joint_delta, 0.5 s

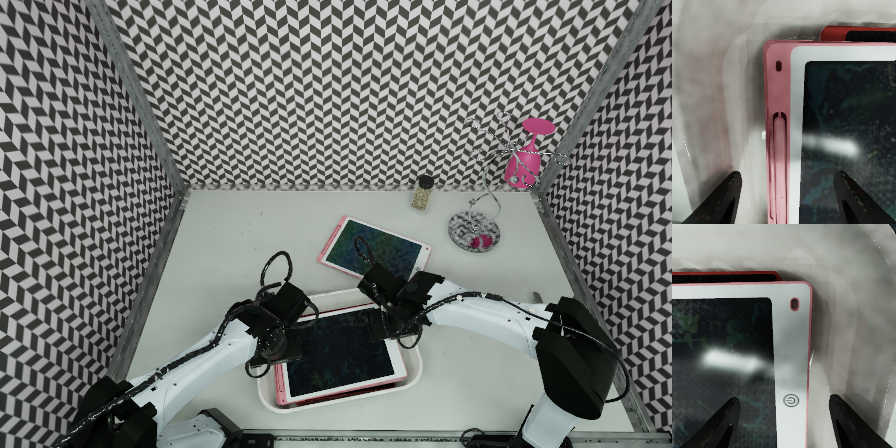R joints 50 101 70 -48 6 37, 239 -42 60, 19 8 -98, 22 -98 -4, 63. L joints -34 69 42 -54 -7 -46, 184 203 61, 18 1 -98, 21 -98 2, 62. Camera -120 75 882, 63 0 -77, 1 -100 0

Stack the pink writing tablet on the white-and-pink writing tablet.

R507511456552495510501 L483503451571508480501
